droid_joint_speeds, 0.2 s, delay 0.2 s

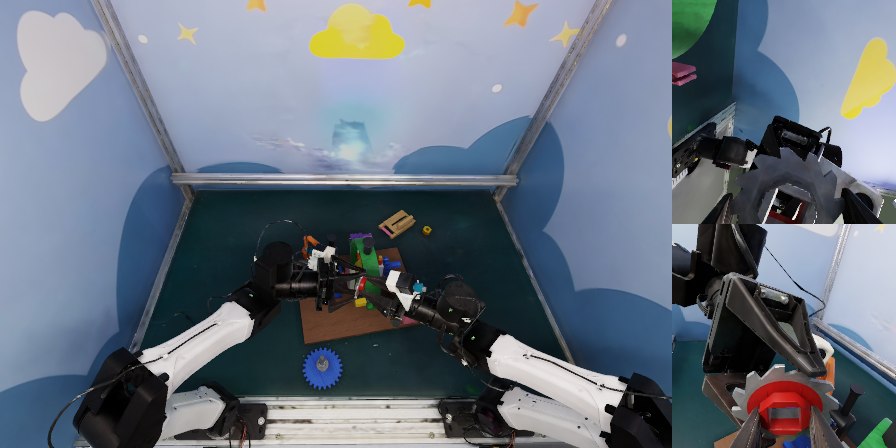R joints 43 58 24 34 -23 -10, 211 -21 257, 42 91 0, 89 -41 18, 31. L joints -33 70 40 20 51 -94, 216 0 259, 8 -99 -12, 21 -10 97, 67. Camera -132 60 879, 64 -2 -77, -1 -100 2

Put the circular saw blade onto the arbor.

[-0.14, -0.30, -0.10, -0.29, -0.20, -0.01, 0.56, 0.00, 0.00, 0.00, 0.00, 0.00, 0.00, 0.44]
